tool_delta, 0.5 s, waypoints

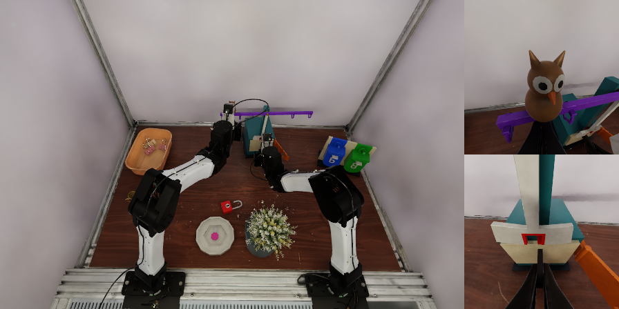R 150 802 664, -8 36 93, 100 0 8, 7. L 9 632 675, 17 9 98, 99 0 -17, 0. Camera 894, 2 79 62, 100 -2 0

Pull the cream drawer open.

R500500495500499500496 L498500500500500500500
